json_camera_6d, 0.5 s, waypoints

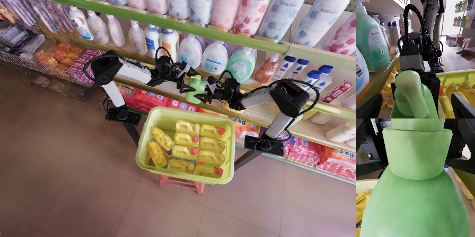R 106 -151 941, -95 -18 27, 29 -83 47, 62. L 92 -187 876, 95 28 -12, -31 86 -40, 92. Camera 1077, 0 -46 -89
{"right": {"position": [0.106, -0.151, 0.941], "rotation": [-0.142, -0.526, -0.838, 0.294, -0.831, 0.472], "gripper": 0.062}, "left": {"position": [0.092, -0.187, 0.876], "rotation": [0.013, -0.419, -0.908, -0.307, 0.863, -0.402], "gripper": 0.092}}

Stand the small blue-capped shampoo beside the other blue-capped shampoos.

{"right": {"position": [0.106, -0.156, 0.929], "rotation": [-0.108, -0.499, -0.860, 0.285, -0.844, 0.455], "gripper": 0.022}, "left": {"position": [0.064, -0.180, 0.882], "rotation": [0.022, -0.427, -0.904, -0.313, 0.856, -0.412], "gripper": 0.093}}
